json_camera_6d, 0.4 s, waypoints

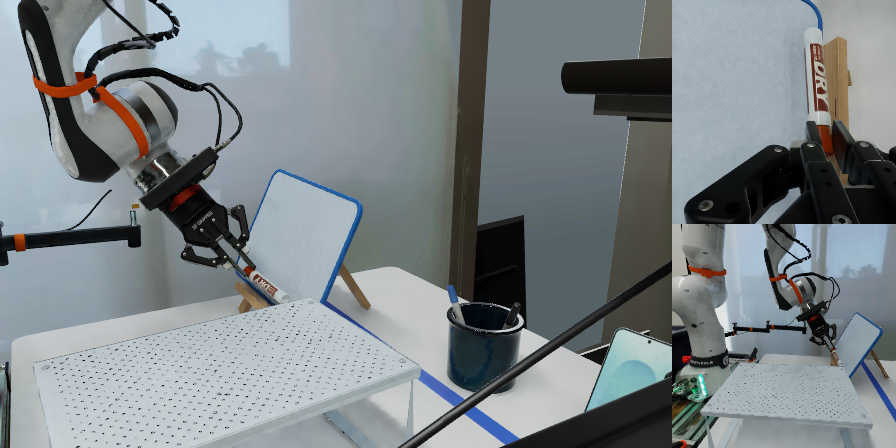R -148 71 894, 69 73 -3, -71 65 -27, 16. Camera 404, 0 -97 -25
{"arm": {"position": [-0.148, 0.071, 0.894], "rotation": [0.176, -0.212, -0.961, -0.706, 0.653, -0.273], "gripper": 0.016}}

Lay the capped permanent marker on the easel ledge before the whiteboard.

{"arm": {"position": [-0.149, 0.072, 0.898], "rotation": [0.172, -0.216, -0.961, -0.707, 0.652, -0.273], "gripper": 0.000}}
